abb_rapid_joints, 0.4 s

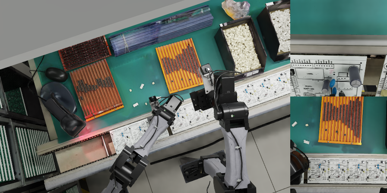R joints -13 77 98 -83 -5 -13, 280 -277 316, 46 -2 -89, 1 -100 2, 92. L joints -54 128 96 -60 -1 -55, 246 -103 16, -1 4 -100, 0 -100 -4, 6. Camera 149 -5 1337, 18 -6 -98, -33 -94 0
T_ROB_R: MoveAbsJ [-13.1,77.1,98.0,-83.1,-4.5,-12.7], vmax, fine, tool0;
T_ROB_R: g_MoveTo 92.0;
T_ROB_L: MoveAbsJ [-54.4,127.8,96.2,-59.7,-0.5,-54.6], vmax, fine, tool0;
T_ROB_L: g_MoveTo 5.5;

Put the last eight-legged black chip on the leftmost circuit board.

T_ROB_L: MoveAbsJ [-55.2,128.0,97.7,-59.3,0.6,-55.7], vmax, fine, tool0;
T_ROB_L: g_MoveTo 0.0;
